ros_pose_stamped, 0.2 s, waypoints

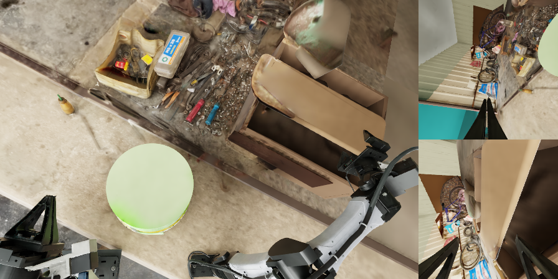R 380 -581 332, 83 -28 -48, -46 12 -88, 91. L 172 202 438, 98 -18 0, -4 -19 -98, 0. Camera 144 20 908, 33 -21 -92, 1 -98 22
right_pose: {position: {x: 0.3797, y: -0.5809, z: 0.3317}, orientation: {x: -0.514, y: 0.689, z: -0.419, w: 0.292}}
right_gripper: {position: 0.0912}
left_pose: {position: {x: 0.1716, y: 0.2015, z: 0.4375}, orientation: {x: -0.504, y: 0.497, z: -0.585, w: 0.396}}
left_gripper: {position: 0.0000}

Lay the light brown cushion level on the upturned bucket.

right_pose: {position: {x: 0.3889, y: -0.6100, z: 0.3041}, orientation: {x: -0.467, y: 0.740, z: -0.407, w: 0.261}}
right_gripper: {position: 0.0918}
left_pose: {position: {x: 0.1724, y: 0.2061, z: 0.4343}, orientation: {x: -0.517, y: 0.485, z: -0.583, w: 0.398}}
